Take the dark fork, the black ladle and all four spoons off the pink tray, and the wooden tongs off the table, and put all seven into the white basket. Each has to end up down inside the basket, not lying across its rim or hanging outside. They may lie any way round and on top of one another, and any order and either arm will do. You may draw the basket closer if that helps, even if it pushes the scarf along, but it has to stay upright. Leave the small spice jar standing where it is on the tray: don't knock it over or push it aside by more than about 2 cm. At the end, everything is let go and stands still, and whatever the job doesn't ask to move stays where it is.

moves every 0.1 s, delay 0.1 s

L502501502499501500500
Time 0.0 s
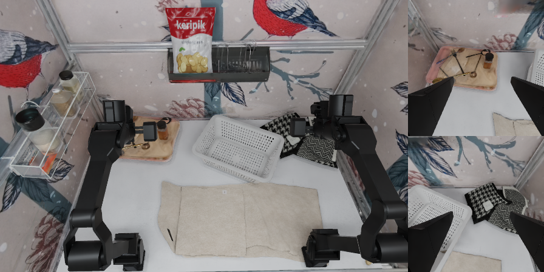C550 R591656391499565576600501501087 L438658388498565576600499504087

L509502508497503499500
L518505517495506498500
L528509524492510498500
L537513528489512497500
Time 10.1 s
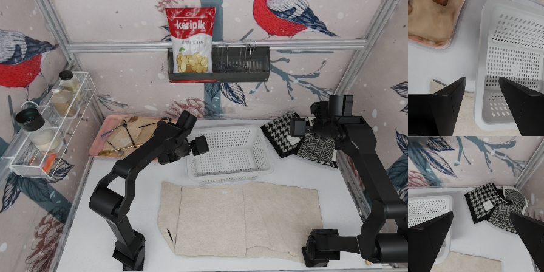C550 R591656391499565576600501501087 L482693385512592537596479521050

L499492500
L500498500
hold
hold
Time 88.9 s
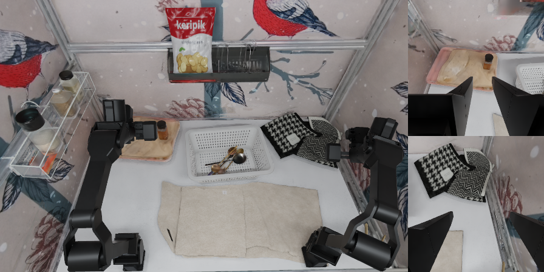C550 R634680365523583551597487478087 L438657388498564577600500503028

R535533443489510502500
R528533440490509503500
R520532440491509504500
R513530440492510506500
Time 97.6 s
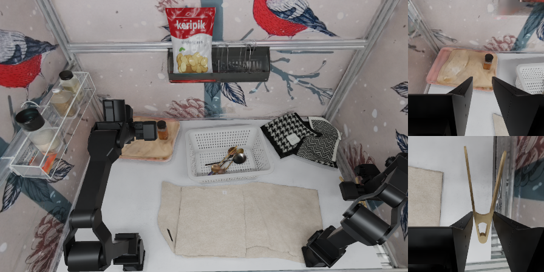C550 R634699352503599517599495512025 L438657388498564577600500503028

R460479549498475500490
R453479546498474500490
R448480543498474499490
R443481537498474499490
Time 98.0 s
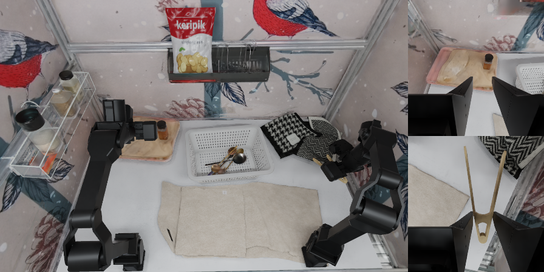C550 R618692368498599514590496543025 L438657388498564577600500503028

R440482531498475499490
R437483524498475499490
R437484518498477499490
R438486512499478499490
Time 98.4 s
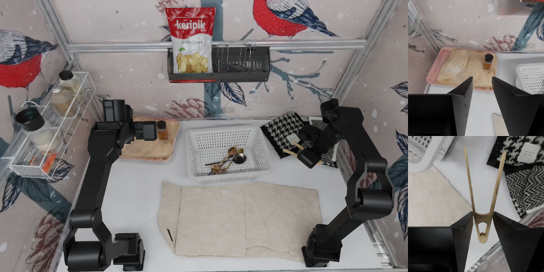C550 R593685378495599511570496571025 L438657388498564577600500503028

R441487506499479499490
R444489501499480499490
R450490497499483499490
R456491494499485499490
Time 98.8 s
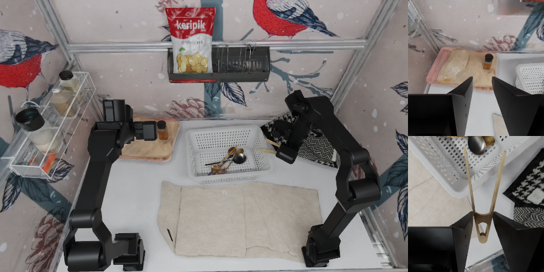C550 R568680379494599508545496589025 L438657388498564577600500503028

R463493494499487499490
R470495494500490499490
R478496495500493499490
R488498496500496499490
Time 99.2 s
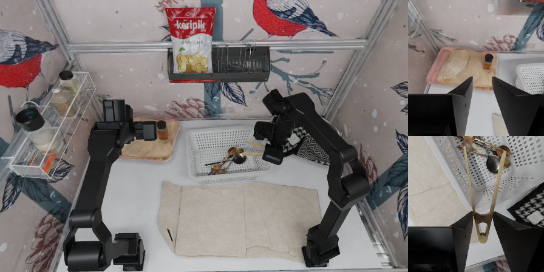C550 R558678377494600507534496594025 L438657388498564577600500503028

R495499499
hold
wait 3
R495505503499501502490
R483517512496502506490
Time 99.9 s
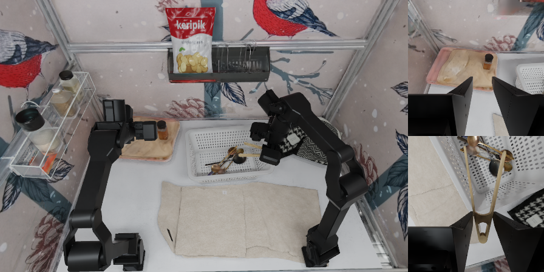C550 R556679377493600506534497594025 L438657388498564577600500503028

R467534523492504510490
R455550529489506514490
R449559530488507516490
R450562526487507516490
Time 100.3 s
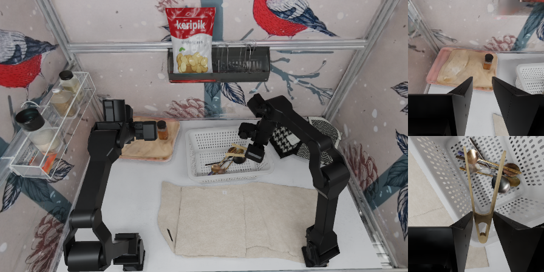C550 R538700388475596492541518590025 L438657388498564577600500503028

R455559520487507514490
R465550512489506511490
R479531507493504507490
R491513502497501503490
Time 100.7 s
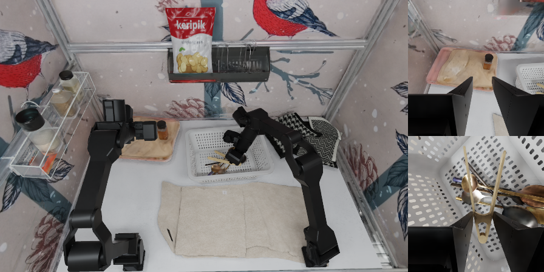C550 R527717392462591483544534583025 L438657388498564577600500503028

R498502501
hold
hold
hold
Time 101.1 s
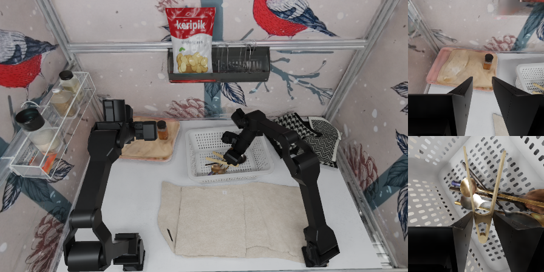C550 R526717392462591483544535583025 L438657388498564577600500503028

hold
R500500499501500500522
R500499499501500499522
R499494498505501497521
R498488497509501496500
R498488497509501496500
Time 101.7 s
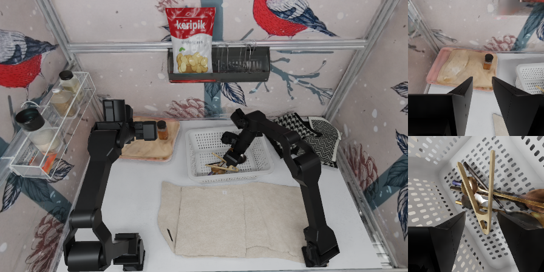C550 R526714391465593490546526585048 L438657388498564577600500503028

R499494498505500498500
hold
hold
hold
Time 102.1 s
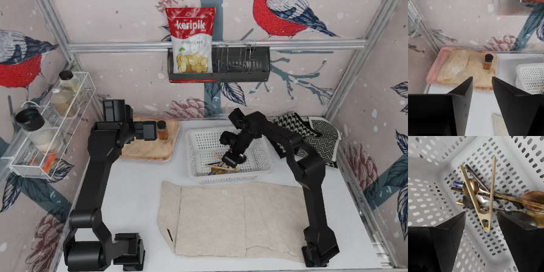C550 R526713391466594492546523586047 L438657388498564577600500503028

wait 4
R503496502501502500500
R512487507504506501500
R525474514507512501500
R538463518511518501500
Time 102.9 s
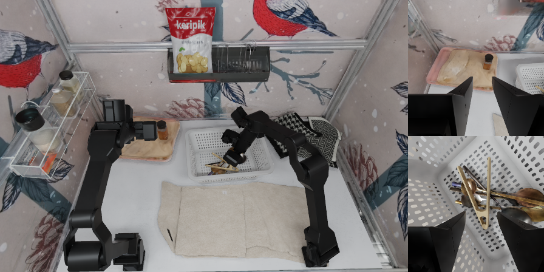C550 R532706394465594503555518582047 L438657388498564577600500503028

R547454518513523501500
R556447515515527502500
R563443510517529502500
R568442503518531503500
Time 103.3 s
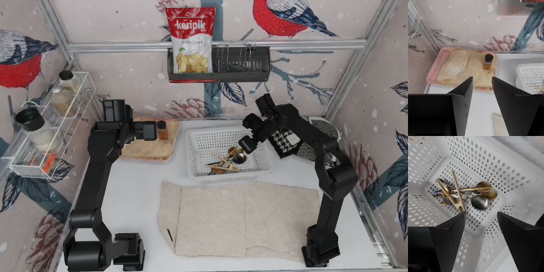C550 R551688400469590531578506562047 L438657388498564577600500503028

R569444496518531504500
R567448489518530504500
R561453483518529504500
R552461480516525504500
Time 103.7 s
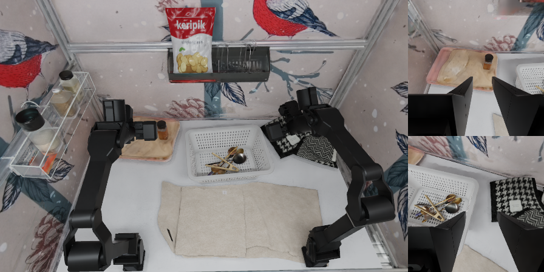C550 R577667397485577563597499525047 L438657388498564577600500503028

R543468480514521504500
R531477483510516503500
R518487489506510502500
R508495495503504501500
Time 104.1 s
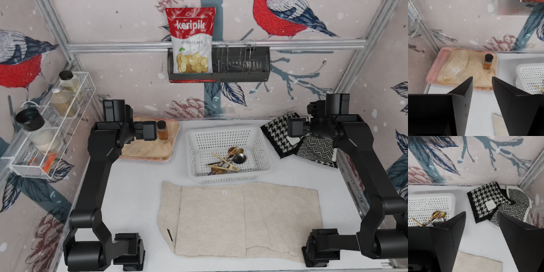C550 R591656391499566575600501501047 L438657388498564577600500503028

R502500499
hold
hold
hold
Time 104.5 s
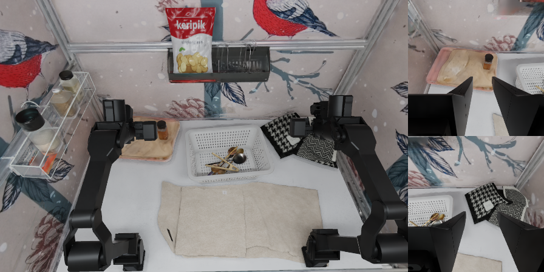C550 R591656391499565576600501501047 L438657388498564577600500503028

hold
hold
hold
hold
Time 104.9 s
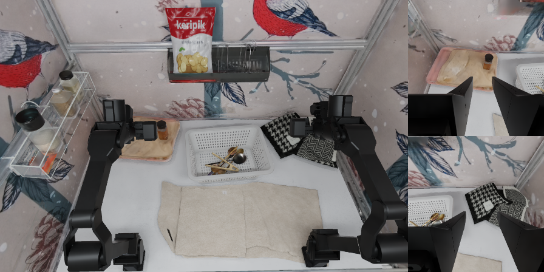C550 R591656391499565576600501501047 L438657388498564577600500503028

hold
hold
hold
hold
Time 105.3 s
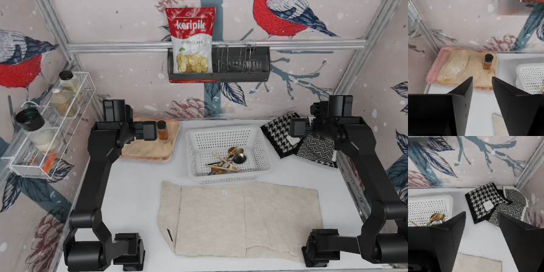C550 R591656391499565576600501501047 L438657388498564577600500503028

hold
hold
hold
hold
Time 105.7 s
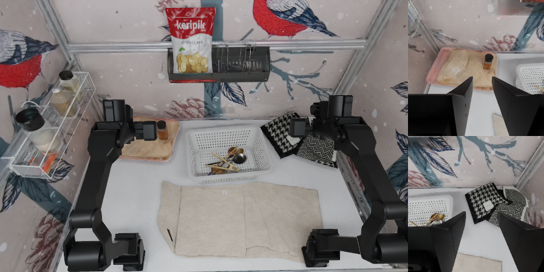C550 R591656391499565576600501501047 L438657388498564577600500503028

done
